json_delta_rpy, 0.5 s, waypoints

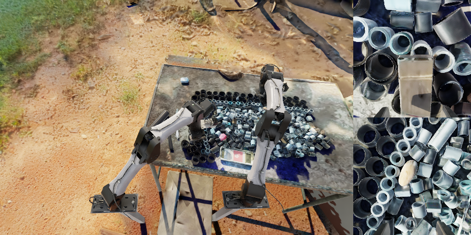R 480 -496 128, 11 -40 -91, -97 -23 -2, 48. L 319 -97 74, 5 -16 -99, -97 -24 -1, 53. Camera -159 25 955, 55 -2 -83, -3 -100 0

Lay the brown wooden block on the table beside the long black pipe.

{"right": {"position": {"x": 15.1, "y": -24.3, "z": -31.5}, "rotation": {"roll": -4.7, "pitch": -8.2, "yaw": -17.6}, "grip": 0.37}, "left": {"position": {"x": 0.5, "y": -0.4, "z": -16.6}, "rotation": {"roll": 1.7, "pitch": 0.6, "yaw": 0.6}}}
